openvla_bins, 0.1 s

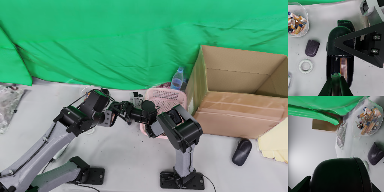R -141 64 838, -96 -23 18, 6 45 89, 77. L -168 88 752, 14 6 99, 98 16 -14, 13. Camera 877, 2 -55 -84

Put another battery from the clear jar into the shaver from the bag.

128 128 128 128 128 128 100 128 128 131 128 128 128 0
